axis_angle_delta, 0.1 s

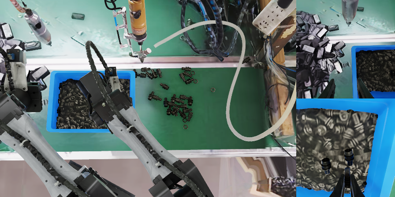R 217 233 65, 21 14 -97, 54 -84 -1, 11. L 146 429 184, 51 27 -82, 47 -88 0, 38. Camera 31 32 1070, 25 13 -96, 47 -88 0

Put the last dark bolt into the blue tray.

right position: -0.3 0.0 -0.6; rotation: -0.82 -0.24 -0.51 1.1; gripper: 0.0
left position: 0.0 0.0 0.0; rotation: -0.48 -0.68 0.55 0.1; gripper: 3.8
